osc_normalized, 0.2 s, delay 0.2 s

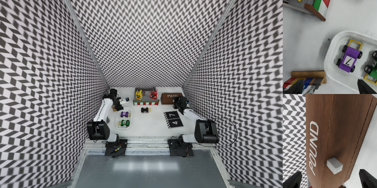R 406 -320 132, 80 -5 -59, -59 -17 -79, 84. L 320 274 179, 29 -23 -93, -92 -33 -21, 80. Camera -112 59 896, 63 1 -77, 0 -100 -1

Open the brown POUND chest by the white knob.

[-0.006, 0.002, 0.000, -0.004, -0.002, 0.004, -0.52, -0.022, -0.007, -0.089, 0.072, 0.068, -0.079, -0.32]
